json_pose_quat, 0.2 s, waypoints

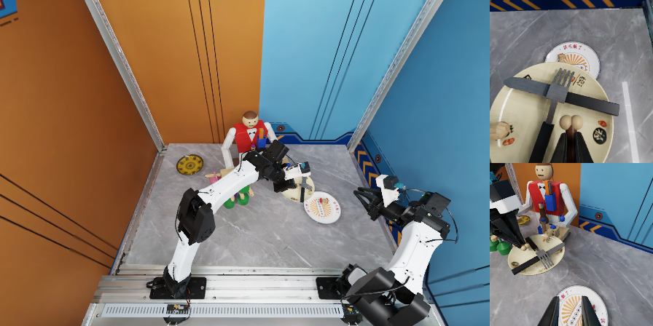R 250 -336 285, 80 55 -25, 57 -82 -1, 21. L 321 -130 215, 4 -69 -72, -100 -1 -5, 9. Camera -123 55 885, 64 1 -77, 0 -100 -1
{"right": {"position": [0.250, -0.336, 0.285], "rotation": [0.184, -0.754, -0.232, -0.586], "gripper": 0.021}, "left": {"position": [0.321, -0.130, 0.215], "rotation": [0.245, 0.654, -0.659, 0.279], "gripper": 0.009}}

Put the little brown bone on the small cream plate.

{"right": {"rotation": [0.183, -0.755, -0.233, -0.585]}, "left": {"position": [0.316, -0.132, 0.225], "rotation": [0.253, 0.646, -0.659, 0.289], "gripper": 0.000}}
